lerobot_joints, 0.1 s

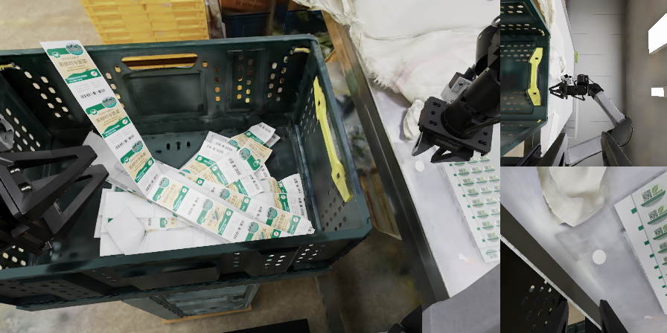R joints -29 110 77 -59 -1 3, 299 -388 71, -3 5 -100, -53 -85 -3, 32. L joints 6 52 14 39 66 -91, 245 106 257, 50 -86 -1, 2 0 100, 34. Camera 73 -9 588, 41 -13 -90, -15 -99 7
{"right_j1.pos": -28.7, "right_j2.pos": 110.2, "right_j3.pos": 76.9, "right_j4.pos": -58.7, "right_j5.pos": -0.7, "right_j6.pos": 3.2, "right_grip.pos": 34, "left_j1.pos": 5.8, "left_j2.pos": 51.8, "left_j3.pos": 14.2, "left_j4.pos": 38.6, "left_j5.pos": 66.0, "left_j6.pos": -91.4, "left_grip.pos": 37}

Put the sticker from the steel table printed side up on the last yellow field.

{"right_j1.pos": -29.8, "right_j2.pos": 112.9, "right_j3.pos": 75.7, "right_j4.pos": -52.7, "right_j5.pos": 0.7, "right_j6.pos": 4.4, "right_grip.pos": 35, "left_j1.pos": 5.8, "left_j2.pos": 51.8, "left_j3.pos": 14.2, "left_j4.pos": 38.6, "left_j5.pos": 66.0, "left_j6.pos": -91.4, "left_grip.pos": 39}
